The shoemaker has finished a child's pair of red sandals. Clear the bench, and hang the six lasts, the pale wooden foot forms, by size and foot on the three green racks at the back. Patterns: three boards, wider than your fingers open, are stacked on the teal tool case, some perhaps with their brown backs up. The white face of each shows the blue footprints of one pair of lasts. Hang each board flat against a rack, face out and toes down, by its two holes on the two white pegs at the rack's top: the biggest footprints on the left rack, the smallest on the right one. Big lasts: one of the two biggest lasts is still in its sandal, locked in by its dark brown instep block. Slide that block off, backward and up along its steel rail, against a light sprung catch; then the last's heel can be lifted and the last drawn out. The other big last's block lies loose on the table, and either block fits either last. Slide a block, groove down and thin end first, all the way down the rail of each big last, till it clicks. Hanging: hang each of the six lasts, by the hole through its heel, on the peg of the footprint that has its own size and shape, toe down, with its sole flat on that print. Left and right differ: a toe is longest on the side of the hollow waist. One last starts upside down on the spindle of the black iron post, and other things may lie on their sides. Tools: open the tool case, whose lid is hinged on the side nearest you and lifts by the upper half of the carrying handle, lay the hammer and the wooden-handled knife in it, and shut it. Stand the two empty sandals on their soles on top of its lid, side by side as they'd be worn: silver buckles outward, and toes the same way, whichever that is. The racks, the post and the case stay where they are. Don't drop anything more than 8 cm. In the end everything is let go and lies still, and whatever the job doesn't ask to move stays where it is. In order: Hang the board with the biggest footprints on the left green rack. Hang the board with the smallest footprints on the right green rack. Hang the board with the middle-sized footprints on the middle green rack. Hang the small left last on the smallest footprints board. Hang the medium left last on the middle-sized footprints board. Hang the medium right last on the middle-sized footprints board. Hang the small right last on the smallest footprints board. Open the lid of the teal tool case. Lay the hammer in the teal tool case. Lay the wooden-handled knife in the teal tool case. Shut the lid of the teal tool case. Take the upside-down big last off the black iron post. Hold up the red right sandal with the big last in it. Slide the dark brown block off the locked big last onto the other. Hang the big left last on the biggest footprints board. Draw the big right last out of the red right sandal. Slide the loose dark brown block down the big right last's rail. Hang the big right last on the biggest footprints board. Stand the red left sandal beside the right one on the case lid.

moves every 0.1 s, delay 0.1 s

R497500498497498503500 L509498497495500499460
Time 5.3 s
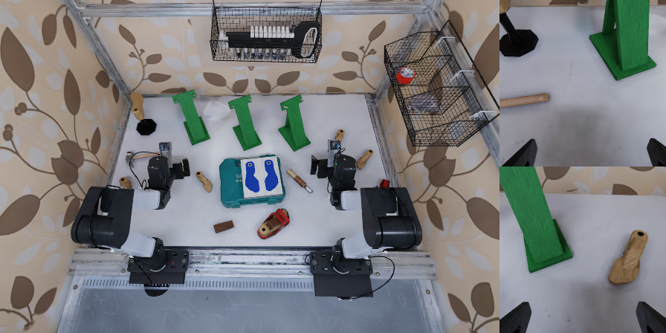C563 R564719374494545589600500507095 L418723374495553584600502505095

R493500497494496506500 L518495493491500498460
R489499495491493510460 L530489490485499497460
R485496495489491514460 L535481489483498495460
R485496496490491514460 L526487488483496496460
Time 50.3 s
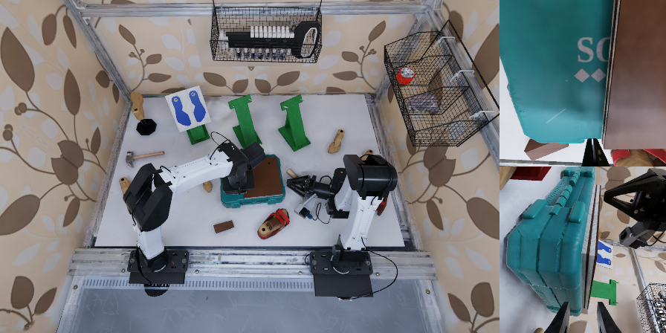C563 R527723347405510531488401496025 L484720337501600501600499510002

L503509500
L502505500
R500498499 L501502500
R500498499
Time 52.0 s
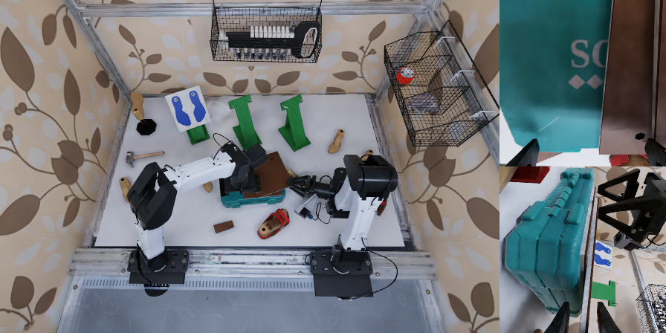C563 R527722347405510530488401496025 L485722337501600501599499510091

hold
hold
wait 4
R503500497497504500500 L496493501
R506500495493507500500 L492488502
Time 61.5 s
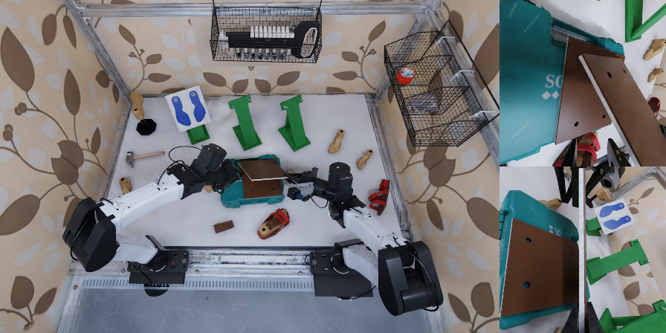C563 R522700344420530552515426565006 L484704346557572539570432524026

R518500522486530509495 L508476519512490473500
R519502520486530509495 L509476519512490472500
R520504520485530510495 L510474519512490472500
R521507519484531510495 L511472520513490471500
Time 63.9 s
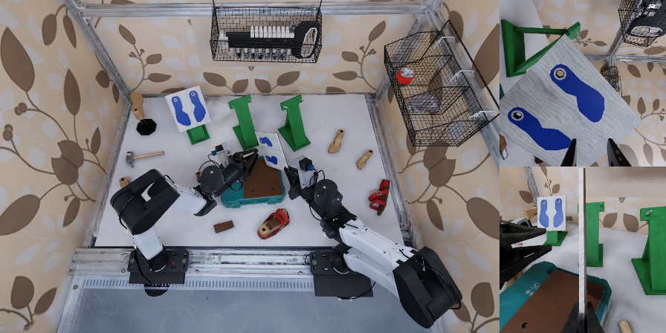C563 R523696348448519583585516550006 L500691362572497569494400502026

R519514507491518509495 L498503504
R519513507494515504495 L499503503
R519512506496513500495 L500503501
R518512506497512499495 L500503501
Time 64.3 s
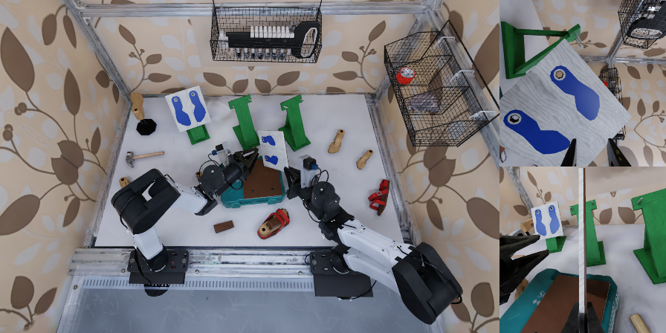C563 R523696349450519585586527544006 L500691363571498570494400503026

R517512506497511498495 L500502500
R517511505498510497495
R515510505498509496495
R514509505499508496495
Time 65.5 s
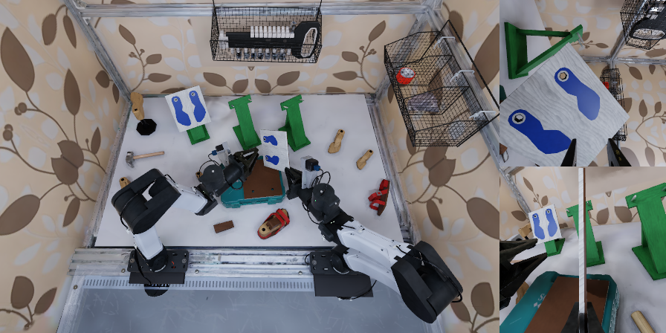C563 R525697349453518587586534539006 L500692363571499570495400503026

R511505505493516520495
R509502504493516522495
R508500504494515524495
R506497503495513526495
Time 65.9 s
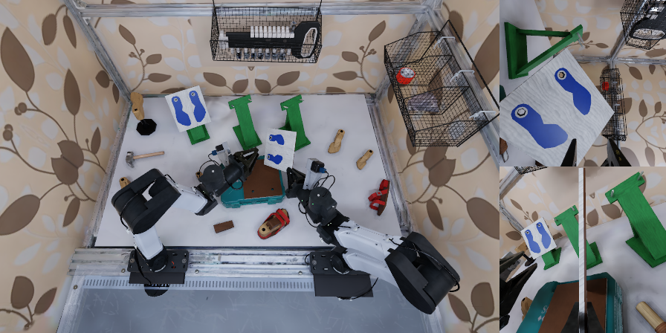C563 R527699349463517591582553524006 L500692363571499570495400503026

R504494503496512527495
R502490503497511528495
R500486504499510530495
R499483504500510531495
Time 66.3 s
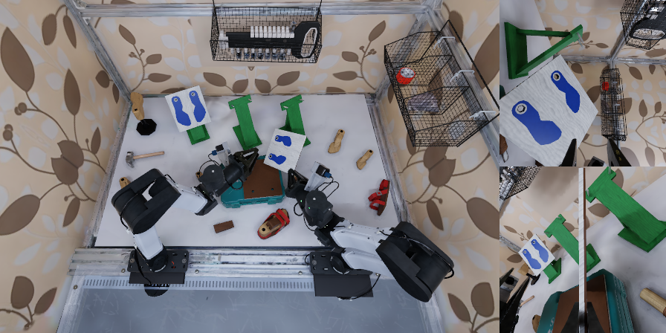C563 R528702349471517594570571509006 L500692363571499570495400503026

R498480504502509532495
R497474504503509533495
R497471505505509534495
R496462508507510535495
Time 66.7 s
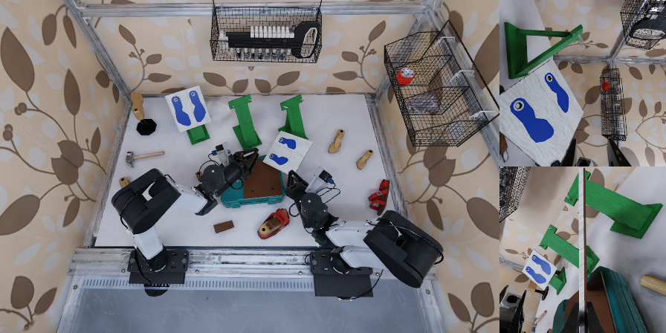C563 R529706349478518596554584496006 L500692363571499570495400503026

R496454511510511537495
R497438518514513537495
R498422526517515537495
R495422524519512533495
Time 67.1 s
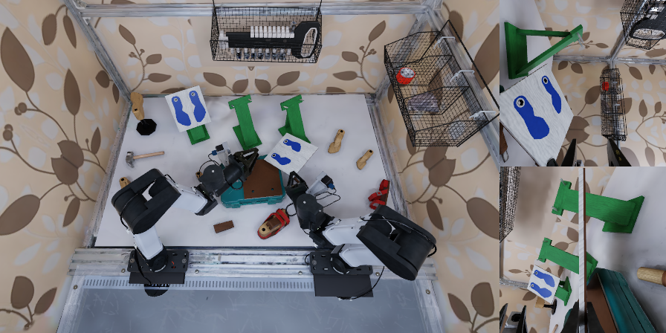C563 R530705351488518598539592488006 L500692363571499570495400503026

R497411528521513529495
R498425520519509523495
R499412527521512522495
R500424520519508520495
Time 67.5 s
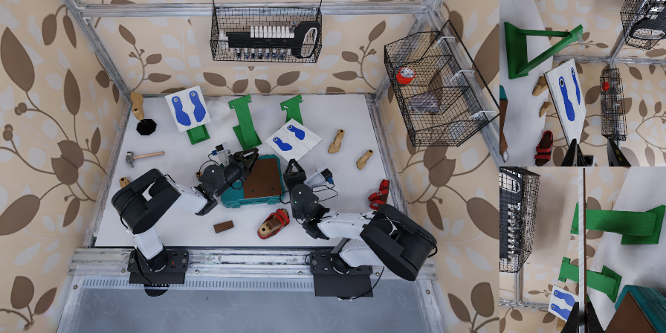C563 R529694357497510599528595491006 L500692363571499570495400503026

R501414525521511519495
R501428518519508517495
R501419523520511515495
R501430516519508514495
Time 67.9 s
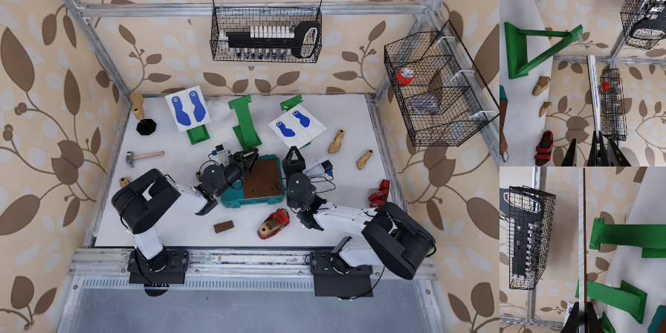C563 R530684363506504600524597495006 L500692363571499570495400503026

R499431517519507514495
R498435514518506514495
R490447508516500515495
R484458501515495517495
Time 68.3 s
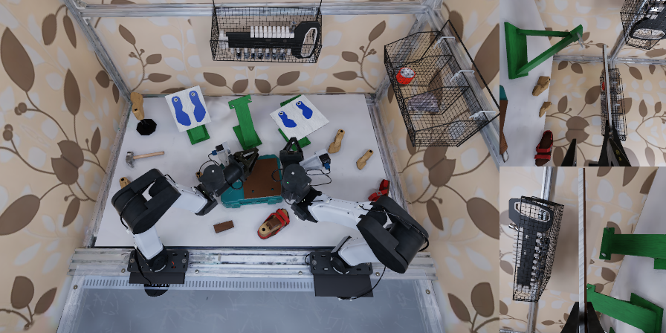C563 R529678368513500599524597496006 L500692363571499570495400503026

R480476493512490517495
R476488489510486518495
R474494486508484518495
R472491488508484520495
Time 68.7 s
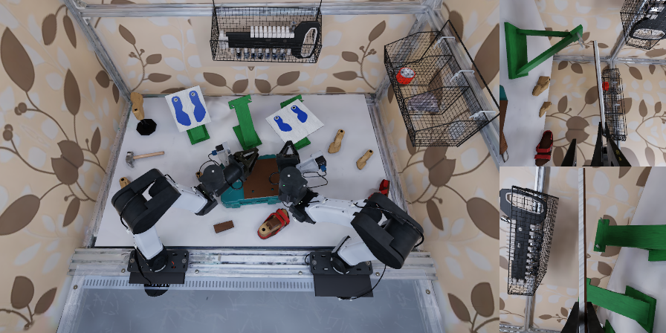C563 R525687365507506600525597492006 L500692363571499570495400503026

R471483491509485521495
R472477494510486522495
R475473496510488521495
R477469497511490521495
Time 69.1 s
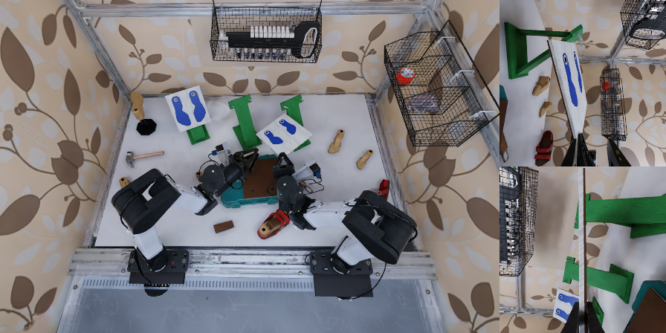C563 R520697361496513599524596489006 L500692363571499570495400503026

R480464499512492521495
R481462501512493521495
R481460502512493520495
R481460502512494520495
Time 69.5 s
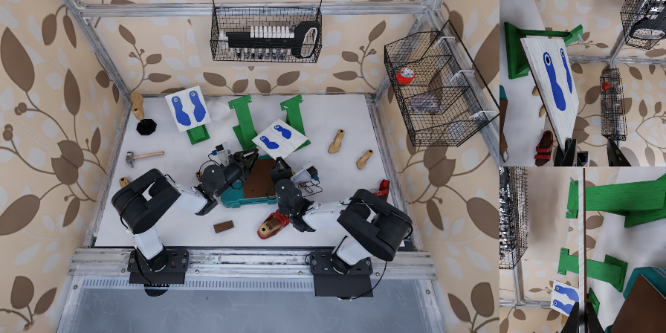C563 R518700360492515599523597487006 L500692363571499570495400503026

R480461502512493520495
R480461502512494520495
R480461502512494520495
R482458503513495519495
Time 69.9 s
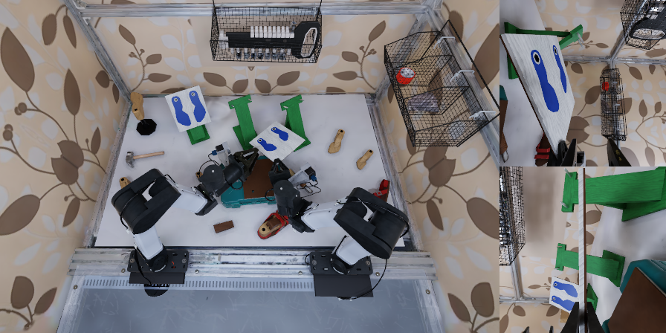C563 R516702359489517598522596486006 L500692363571499570495400503026

R484456504513495519495
R486454504513496519495
R486454504513496519495
R487454504513496519495
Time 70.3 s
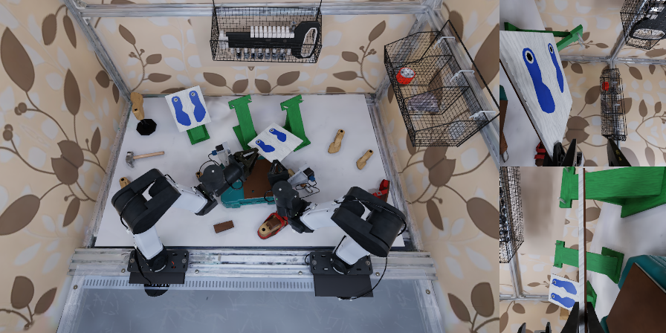C563 R515703359488517598522596486006 L500692363571499570495400503026

R487454504513496519495
R488455504513497518495
R490458504512498517495
R492462504511499515495
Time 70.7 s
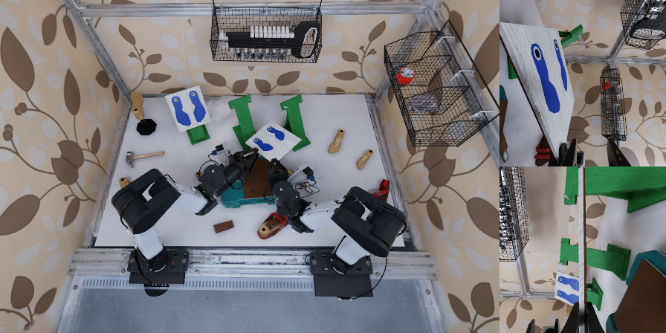C563 R513699359485512598517598490006 L500692363571499570495400503026

R495469503509500512495
R498479501506500508495
R500487500504500505495
R501494500502500503495
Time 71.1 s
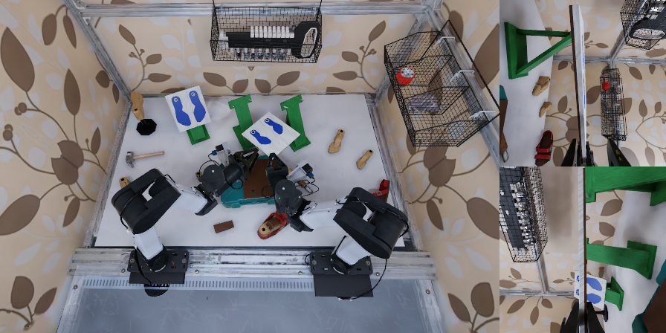C563 R512692360484504599507600497006 L500692363571499570495400503026

R501498501
hold
R501503500
R501503500
